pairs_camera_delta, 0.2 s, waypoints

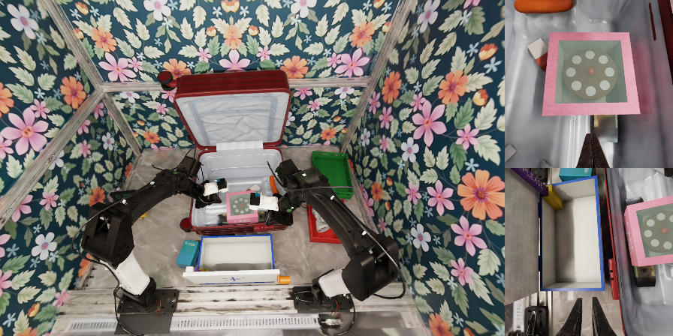R 55 183 742, -50 64 58, 4 -65 76, 10. L -137 135 884, 65 43 63, 9 77 -63, 0. Camera 897, -2 -64 -77

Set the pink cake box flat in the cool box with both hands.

R: position x=-20 y=-51 z=+61 rotation rx=+7.4 ry=-8.6 rz=+2.3 grip=-3 | L: position x=-2 y=+1 z=+0 rotation rx=-0.4 ry=-0.3 rz=+0.1
